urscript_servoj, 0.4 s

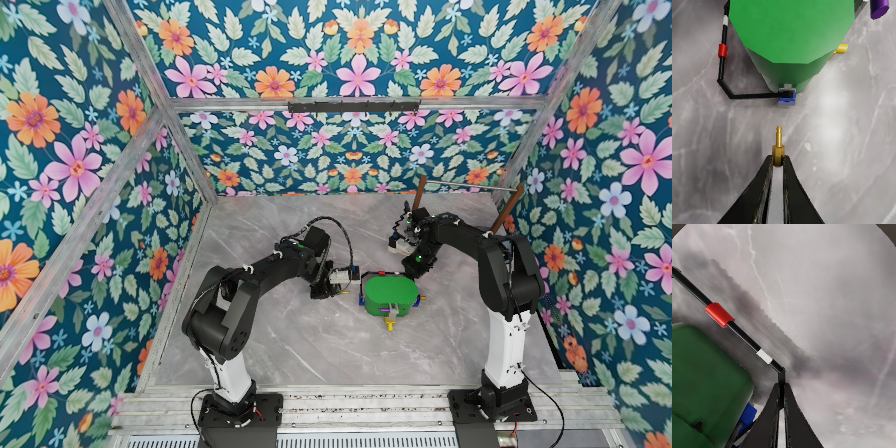R joints 16 118 85 -56 -13 -26, 358 -165 33, -7 19 -98, 66 -72 -19, 6. L joints -27 102 66 -37 27 61, 291 66 72, 0 -51 -86, -100 4 -2, 11. Camera -114 71 888, 63 0 -78, -2 -100 -1
servoj([0.2792, 2.0627, 1.4826, -0.9842, -0.2183, -0.4527]) # right
rq_move(240) # right
servoj([-0.4751, 1.7832, 1.1452, -0.6534, 0.4752, 1.0619]) # left
rq_move(225) # left

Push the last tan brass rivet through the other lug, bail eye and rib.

servoj([0.2852, 2.0377, 1.4610, -0.9566, -0.2010, -0.4462]) # right
rq_move(255) # right
servoj([-0.5187, 1.8118, 1.1347, -0.6219, 0.4631, 1.0204]) # left
rq_move(255) # left
